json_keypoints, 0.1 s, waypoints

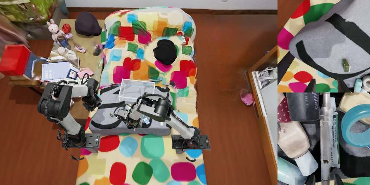R 148 10 26, 15 -5 -99, -16 -99 2, 25. L 219 271 137, 0 0 -100, 70 -72 -1, 28. Camera -188 -24 1132, 47 1 -88, 1 -100 -1
{"right": {"points": [130.5, 15.8, 144.2, 152.0, 32.5, 25.1, 144.9, -12.2, 26.2]}, "left": {"points": [219.5, 270.7, 256.8, 236.0, 254.0, 136.6, 202.4, 288.6, 136.9]}}

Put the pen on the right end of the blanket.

{"right": {"points": [132.2, 12.6, 139.3, 154.1, 31.3, 20.6, 146.7, -14.4, 21.0]}, "left": {"points": [221.3, 271.3, 257.5, 236.5, 253.9, 137.3, 202.6, 288.5, 137.7]}}
